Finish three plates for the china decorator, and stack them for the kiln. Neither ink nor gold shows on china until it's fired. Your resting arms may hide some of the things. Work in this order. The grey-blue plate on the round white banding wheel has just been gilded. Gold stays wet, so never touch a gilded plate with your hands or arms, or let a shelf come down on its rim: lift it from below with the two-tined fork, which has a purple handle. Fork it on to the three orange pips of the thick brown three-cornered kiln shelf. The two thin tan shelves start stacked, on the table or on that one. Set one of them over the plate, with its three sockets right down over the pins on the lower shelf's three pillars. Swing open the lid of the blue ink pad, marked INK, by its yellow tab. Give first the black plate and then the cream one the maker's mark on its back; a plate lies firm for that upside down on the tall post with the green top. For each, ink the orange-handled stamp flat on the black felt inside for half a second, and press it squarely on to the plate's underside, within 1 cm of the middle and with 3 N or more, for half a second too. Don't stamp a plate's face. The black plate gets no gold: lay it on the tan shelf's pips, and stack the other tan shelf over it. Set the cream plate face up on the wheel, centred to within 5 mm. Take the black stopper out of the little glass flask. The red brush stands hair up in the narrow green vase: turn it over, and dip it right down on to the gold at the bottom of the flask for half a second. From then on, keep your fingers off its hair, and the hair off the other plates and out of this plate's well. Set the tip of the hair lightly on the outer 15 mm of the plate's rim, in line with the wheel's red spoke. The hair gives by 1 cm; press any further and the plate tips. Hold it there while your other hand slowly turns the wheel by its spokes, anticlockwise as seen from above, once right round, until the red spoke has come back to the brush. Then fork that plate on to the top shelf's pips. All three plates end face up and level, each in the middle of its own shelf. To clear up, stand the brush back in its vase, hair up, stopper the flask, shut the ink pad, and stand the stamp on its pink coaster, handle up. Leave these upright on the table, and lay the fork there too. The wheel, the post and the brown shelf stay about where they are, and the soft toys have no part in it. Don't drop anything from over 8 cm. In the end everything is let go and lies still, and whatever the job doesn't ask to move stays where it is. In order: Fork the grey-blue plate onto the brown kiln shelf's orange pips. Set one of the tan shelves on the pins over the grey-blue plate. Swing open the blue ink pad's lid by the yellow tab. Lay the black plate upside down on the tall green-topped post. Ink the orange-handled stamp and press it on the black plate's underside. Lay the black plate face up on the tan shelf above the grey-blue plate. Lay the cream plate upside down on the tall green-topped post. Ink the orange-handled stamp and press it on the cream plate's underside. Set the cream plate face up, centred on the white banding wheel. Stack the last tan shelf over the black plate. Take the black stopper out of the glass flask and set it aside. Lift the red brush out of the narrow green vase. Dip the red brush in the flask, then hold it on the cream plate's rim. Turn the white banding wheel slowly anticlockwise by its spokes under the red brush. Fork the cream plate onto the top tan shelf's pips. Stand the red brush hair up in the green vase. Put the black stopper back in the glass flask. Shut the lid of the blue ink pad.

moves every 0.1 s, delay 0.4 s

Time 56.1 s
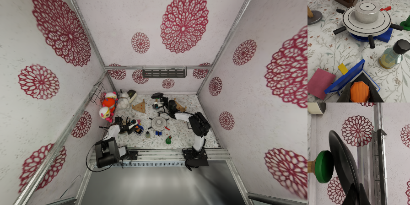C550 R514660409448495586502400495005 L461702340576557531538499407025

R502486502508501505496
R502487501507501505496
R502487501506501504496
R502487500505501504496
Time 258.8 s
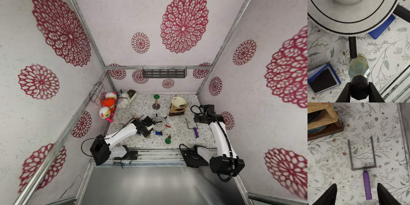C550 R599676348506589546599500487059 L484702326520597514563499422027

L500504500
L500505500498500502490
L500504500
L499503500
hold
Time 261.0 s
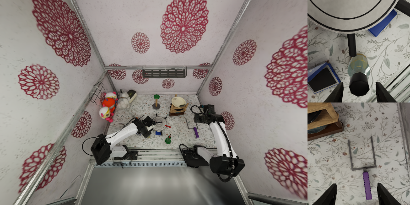C550 R599676348506589546599500487059 L483702325518598513562499422049

L481508524488485509460
L476524539484478513470
L476523549484474513491
L481513550488475511500
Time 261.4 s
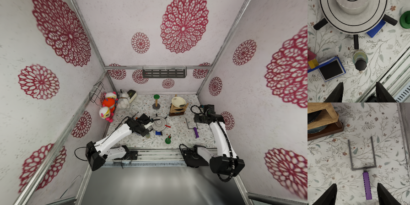C550 R599676348506589546599500487059 L481687326523595519564500423039

L484507545491477509500
L488514525493484507500
L490525511494489505500
L492523499495494504500
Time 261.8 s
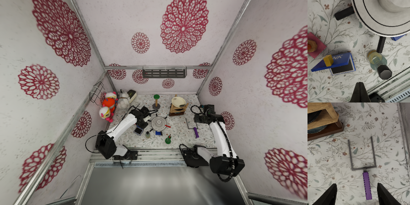C550 R599676348506589546599500487059 L474693339509599507580497440000

L494517497497496503500
L496509498498497502500
L496507498498497502500
L495506497498497502500
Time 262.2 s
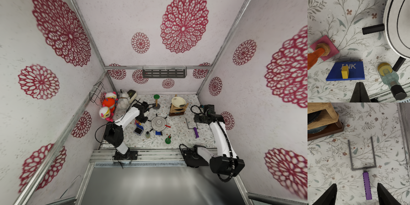C550 R599676348506589546599500487059 L472697349503600502588498452000

L495507496497497503500
L495506496497497502500
L497504497498498502500
L497503498
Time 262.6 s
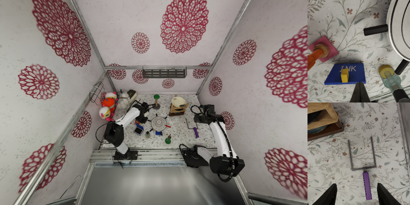C550 R599676348506589546599500487059 L471698349503600502588498452000

L499502498
L499501498
hold
hold
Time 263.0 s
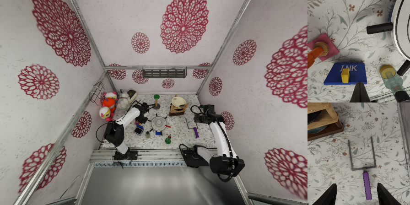C550 R599676348506589546599500487059 L471700349502600501589499455000

hold
hold
hold
L501508502501500499500
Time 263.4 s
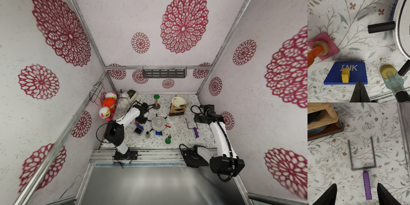C550 R599676348506589546599500487059 L470700349501600501589499455000

L502516504
L502524504
L503527506
L499519499
L497508494503500499500
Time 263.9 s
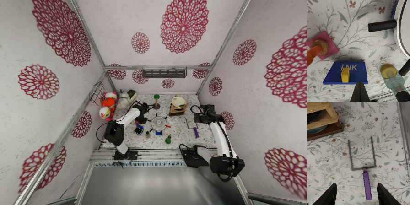C550 R599676348506589546599500487059 L470701348500600500589499455000

L493499488503500498500
L492493485505500498500
L490495482505500497500
L490500482505500497500
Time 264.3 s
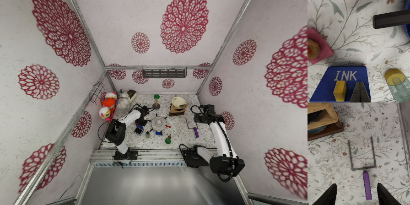C550 R599676348506589546599500487059 L469710345499600497589499455000

L491507483504500498500
L493511486504500498500
L495514491505500498500
L497515495505500497500
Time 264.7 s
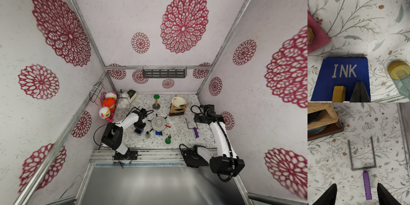C550 R599676348506589546599500487059 L465711339499600498589500455000

L499513499505501497500
L501511503505501497500
L503509506505500497500
L503508506505500497500
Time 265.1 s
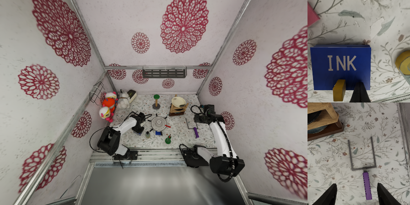C550 R599676348506589546599500487059 L461716331499600497590500455000

L503504506504500498500
L502504504503501498500
L502504505503501498500
L502504505503501498500
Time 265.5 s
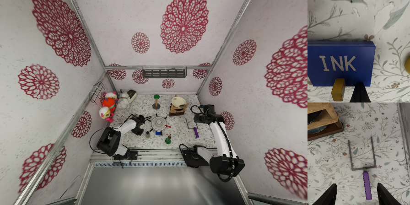C550 R599676348506589546599500487059 L460721329499600497590500455000

L502504504503500498500
L502504504
L501496502501500499500
L499488499499501500500
L501474498500501499500
L502460499501502499500
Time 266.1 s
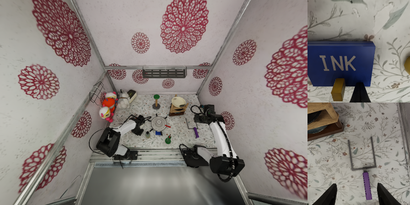C550 R599676348506589546599500487059 L460721329499600498590500455000

L501446506506500497500
L497440509508497497500
L478448512513488498540
L461456515517480498540
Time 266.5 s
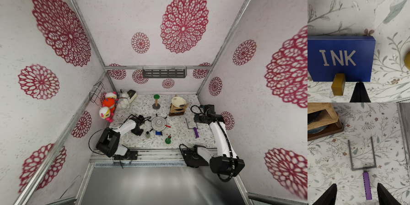C550 R599676348506589546599500487059 L459718328498600496590500455000

L448458518521474498540
L446455521523472498521
L447452525524472498513
L449448529525473497500
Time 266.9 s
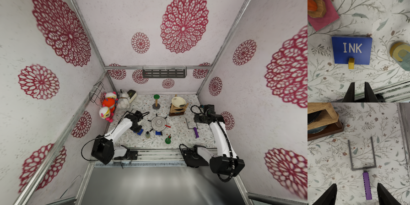C550 R599676348506589546599500487059 L457702332502600507593501462027

L456451529524476498500
L462456528523480498500
L474466524518486498500
L480472521515490499500
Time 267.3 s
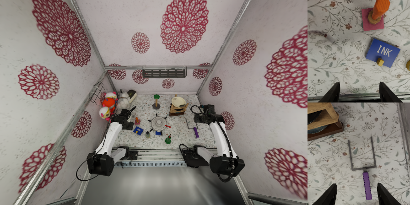C550 R599676348506589546599500487059 L438691336498597526600504495059

L490478518512495499500
L497482516510498499500
L500484514509500499500
L500484514509500500500
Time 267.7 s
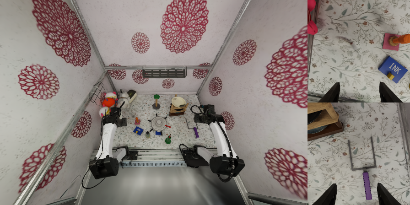C550 R599676348506589546599500487059 L425682341490592538598502519059

L500483514509501500500
L500483513509501500500
L500486511508501500500
L500491507505500500500
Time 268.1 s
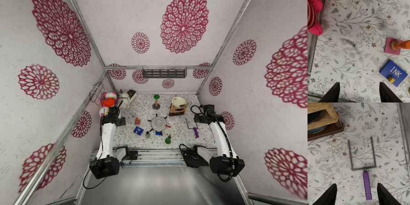C550 R599676348506589546599500487059 L424681342489591539597502523059

L500495503
L500497501
hold
hold
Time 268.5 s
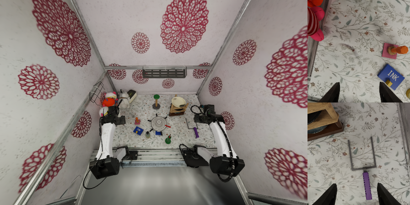C550 R599676348506589546599500487059 L424678345490589544597500522059

hold
hold
hold
hold
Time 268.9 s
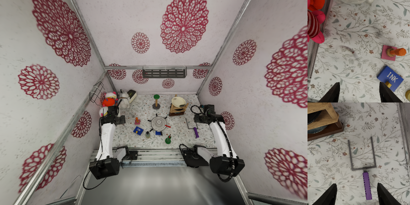C550 R599676348506589546599500487059 L423677345490588546597500522059

hold
hold
hold
hold
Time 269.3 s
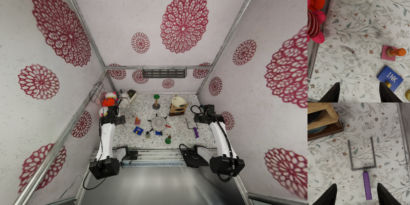C550 R599676348506589546599500487059 L423677345490588546597500523059

hold
hold
hold
hold
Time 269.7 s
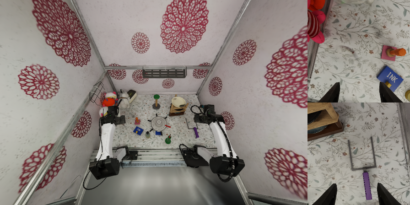C550 R599676348506589546599500487059 L423677345490588546597500523059

hold
hold
hold
hold
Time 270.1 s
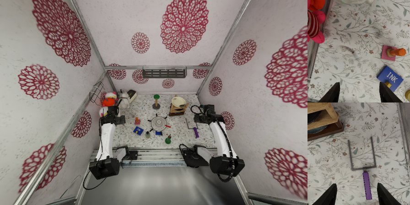C550 R599676348506589546599500487059 L423677345490588546597500523059

done
